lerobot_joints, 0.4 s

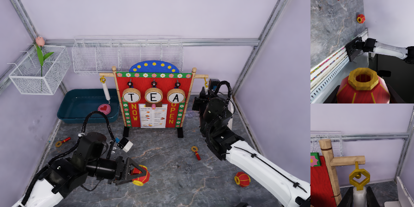R joints 28 76 57 20 37 -2, 417 -211 364, 98 -18 2, -18 -98 0, 17. L joints -34 53 46 -35 51 -50, 129 57 248, -6 -91 -42, -10 -41 90, 60. Camera -57 18 817, 66 -4 -75, -3 -100 2
{"right_j1.pos": 27.8, "right_j2.pos": 75.9, "right_j3.pos": 57.0, "right_j4.pos": 20.4, "right_j5.pos": 37.0, "right_j6.pos": -1.8, "right_grip.pos": 19, "left_j1.pos": -34.1, "left_j2.pos": 53.5, "left_j3.pos": 46.5, "left_j4.pos": -35.4, "left_j5.pos": 51.3, "left_j6.pos": -50.5, "left_grip.pos": 67}

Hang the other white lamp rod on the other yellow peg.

{"right_j1.pos": 27.7, "right_j2.pos": 76.8, "right_j3.pos": 57.1, "right_j4.pos": 19.6, "right_j5.pos": 36.7, "right_j6.pos": -1.1, "right_grip.pos": 4, "left_j1.pos": -34.1, "left_j2.pos": 53.5, "left_j3.pos": 46.5, "left_j4.pos": -35.4, "left_j5.pos": 51.3, "left_j6.pos": -50.5, "left_grip.pos": 51}
